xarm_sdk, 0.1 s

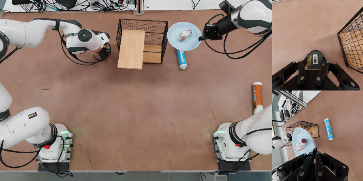R 465 -315 322, 10 53 -84, -15 -83 -54, 4. L 584 266 25, 33 -9 -94, -25 -97 0, 65. Camera -89 22 1038, 35 1 -94, -1 -100 -1
right.set_servo_cartesian([464.8, -315.5, 322.1, -147.4, -0.1, -10.5])
right.set_gripper_position(40)
left.set_servo_cartesian([584.1, 266.0, 24.9, 180.0, -20.1, -14.7])
left.set_gripper_position(616)

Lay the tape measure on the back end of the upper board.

right.set_servo_cartesian([464.8, -315.2, 322.1, -147.4, -0.1, -10.6])
right.set_gripper_position(0)
left.set_servo_cartesian([584.8, 268.8, 93.5, 179.2, -20.8, -15.9])
left.set_gripper_position(231)
